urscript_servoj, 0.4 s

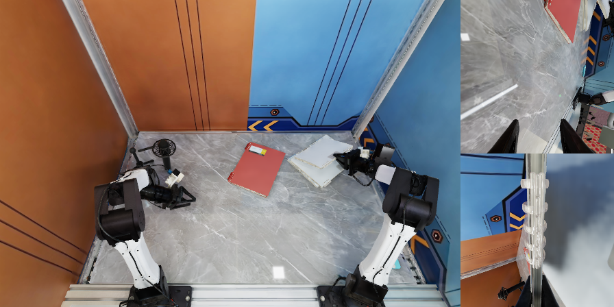R joints -24 125 79 2 -51 55, 524 -387 89, 73 53 -43, -36 -24 -90, 9. L joints 13 110 66 -58 55 21, 314 236 77, 7 -82 -56, -6 -57 82, 45. Camera -111 77 890, 63 0 -77, 0 -100 0
servoj([-0.4126, 2.1731, 1.3759, 0.0414, -0.8964, 0.9628]) # right
rq_move(231) # right
servoj([0.2225, 1.9182, 1.1482, -1.0095, 0.9643, 0.3663]) # left
rq_move(134) # left

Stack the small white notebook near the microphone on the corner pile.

servoj([-0.4120, 2.1673, 1.3780, 0.0436, -0.8970, 0.9634]) # right
rq_move(246) # right
servoj([0.2215, 1.9240, 1.1224, -1.0747, 0.9693, 0.3785]) # left
